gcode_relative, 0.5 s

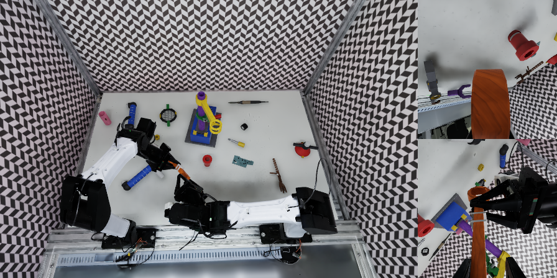R 168 83 198, 87 33 -37, 9 62 78, 35. L 247 121 138, -11 -68 -73, 70 -57 43, 16. Camera -92 19 943, 49 -3 -87, -3 -100 2

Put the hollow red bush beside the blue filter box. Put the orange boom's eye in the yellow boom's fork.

T1 G91 G1 X0.1 Y-0.2 Z-0.8 A-0.3 B-0.2 C-0.1 S34.2
T2 G91 G1 X0.0 Y0.0 Z0.0 A0.0 B0.0 C0.0 S0.0
